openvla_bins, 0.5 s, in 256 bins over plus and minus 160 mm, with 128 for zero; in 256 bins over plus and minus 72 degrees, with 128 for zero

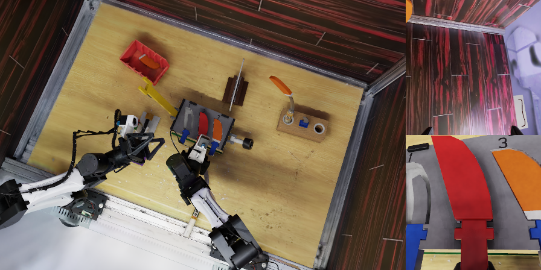R -20 43 1408, 16 -63 76, 91 38 13, 18. L -138 13 1158, 87 -41 -26, -38 -25 -89, 58. Camera 1469, 0 -21 -98

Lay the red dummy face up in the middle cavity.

128 128 128 128 128 128 0 128 128 128 128 128 128 162
